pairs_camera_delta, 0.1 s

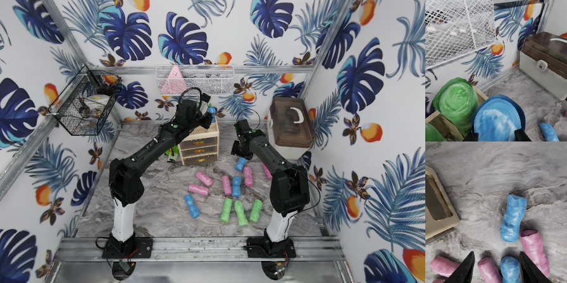R 139 65 914, -5 32 94, 95 31 -6, 53. L -6 -135 853, 58 -38 72, 79 48 -38, 26. Camera 886, 0 -62 -78

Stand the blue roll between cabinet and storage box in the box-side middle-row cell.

R: position x=+5 y=+18 z=+12 rotation rx=-9.0 ry=+5.2 rz=+3.3 grip=-1 | L: position x=-3 y=+6 z=-3 rotation rx=-0.7 ry=-0.4 rz=+0.2 grip=-26
